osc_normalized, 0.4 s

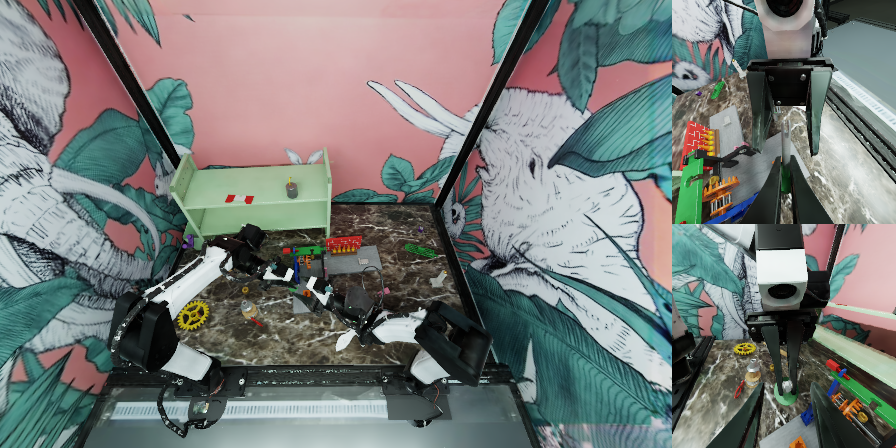R 216 42 200, 41 91 3, 90 -41 13, 45. L 227 67 189, -20 -83 -52, -92 34 -18, 7. Camera -106 -46 891, 63 -2 -77, -1 -100 2

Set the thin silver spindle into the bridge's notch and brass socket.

[0.000, 0.007, 0.005, 0.011, -0.011, -0.009, 0.02, 0.000, 0.000, 0.000, 0.000, 0.000, 0.000, 1.00]
